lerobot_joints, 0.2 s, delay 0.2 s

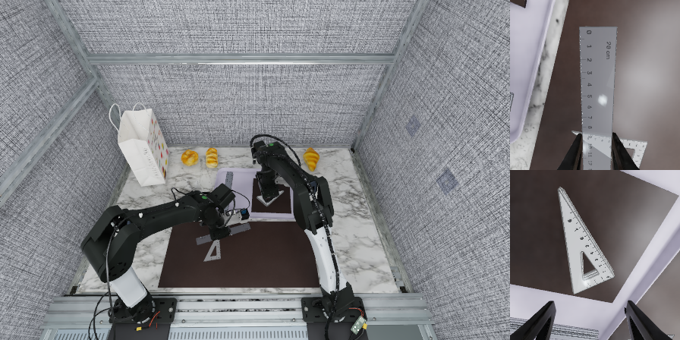R joints 25 134 122 -77 -3 101, 411 -100 69, -3 5 -100, -97 -24 1, 69. L joints -42 100 65 -44 6 30, 247 59 57, 7 -21 -97, -95 -30 -1, 27. Camera -126 -52 876, 64 0 -77, -1 -100 0
{"right_j1.pos": 25.4, "right_j2.pos": 134.3, "right_j3.pos": 122.0, "right_j4.pos": -77.1, "right_j5.pos": -3.5, "right_j6.pos": 101.2, "right_grip.pos": 74, "left_j1.pos": -41.8, "left_j2.pos": 99.6, "left_j3.pos": 65.1, "left_j4.pos": -44.0, "left_j5.pos": 6.1, "left_j6.pos": 30.2, "left_grip.pos": 29}

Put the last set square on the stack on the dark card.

{"right_j1.pos": 32.5, "right_j2.pos": 128.9, "right_j3.pos": 113.1, "right_j4.pos": -74.1, "right_j5.pos": -3.0, "right_j6.pos": 98.0, "right_grip.pos": 75, "left_j1.pos": -21.7, "left_j2.pos": 106.8, "left_j3.pos": 77.5, "left_j4.pos": -50.2, "left_j5.pos": 7.0, "left_j6.pos": 31.2, "left_grip.pos": 17}
